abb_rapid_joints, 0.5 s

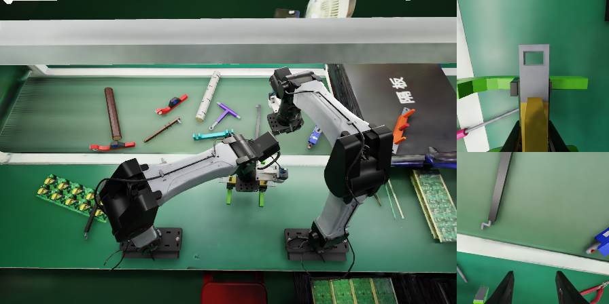R joints 17 113 94 -72 2 2, 354 -169 111, -2 -4 -100, 26 -96 4, 46. L joints -58 105 79 -56 11 35, 171 -59 97, -9 -22 -97, -99 6 8, 26. Camera 3 5 773, 38 2 -92, 1 -100 -2
T_ROB_R: MoveAbsJ [17.1,112.9,93.8,-72.4,2.0,1.6], vmax, fine, tool0;
T_ROB_R: g_MoveTo 45.8;
T_ROB_L: MoveAbsJ [-57.5,105.3,79.3,-56.0,11.2,34.6], vmax, fine, tool0;
T_ROB_L: g_MoveTo 25.8;

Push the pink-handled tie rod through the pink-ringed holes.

T_ROB_R: MoveAbsJ [26.1,118.8,98.1,-73.7,0.4,11.4], vmax, fine, tool0;
T_ROB_R: g_MoveTo 45.6;
T_ROB_L: MoveAbsJ [-51.1,93.2,72.8,-58.7,13.8,30.1], vmax, fine, tool0;
T_ROB_L: g_MoveTo 0.0;
